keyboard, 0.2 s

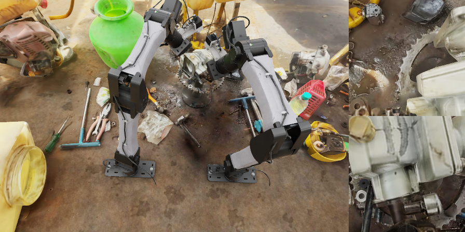R 156 592 511, -23 86 45, 89 0 46, 0. L 62 601 631, 50 81 32, 53 1 -85, 0. Camera 855, 2 88 47, 100 -2 0

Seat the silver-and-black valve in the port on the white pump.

R> r12 i1 e1 j1 L> a1 r4 s2
